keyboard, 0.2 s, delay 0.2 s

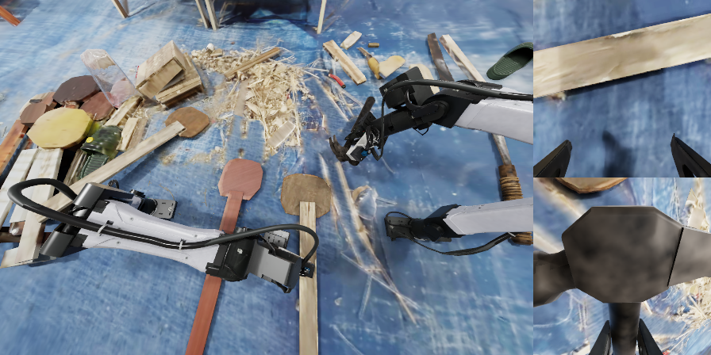R 274 479 299, -39 90 19, -72 -43 54, 22. L 24 538 -66, 39 91 -11, -29 1 -96, 89. Camera 611, -4 94 33, 100 4 0

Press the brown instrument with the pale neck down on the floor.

R> d32 f25 s5 k5 e5 l5 x22 L> d4 r16 s1 k1 l2 z3
